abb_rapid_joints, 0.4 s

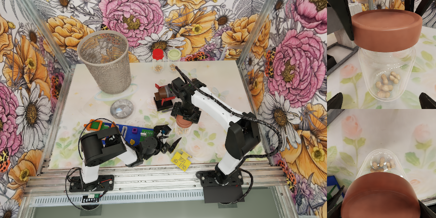R joints 33 96 82 -76 0 55, 254 -141 141, 1 0 -100, -38 -92 -1, 83. L joints -68 112 31 67 -18 -2, 213 -82 72, 63 -74 -23, -77 -64 -4, 95. Camera -155 -19 937, 51 -2 -86, -4 -100 0
T_ROB_R: MoveAbsJ [33.3,96.5,82.4,-75.8,0.0,54.9], vmax, fine, tool0;
T_ROB_R: g_MoveTo 83.1;
T_ROB_L: MoveAbsJ [-67.8,112.3,30.5,67.1,-17.6,-2.5], vmax, fine, tool0;
T_ROB_L: g_MoveTo 94.8;

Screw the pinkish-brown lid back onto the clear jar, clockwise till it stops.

T_ROB_R: g_MoveTo 79.2;
T_ROB_L: MoveAbsJ [-68.0,111.8,31.6,69.9,-17.1,-2.7], vmax, fine, tool0;
T_ROB_L: g_MoveTo 95.2;
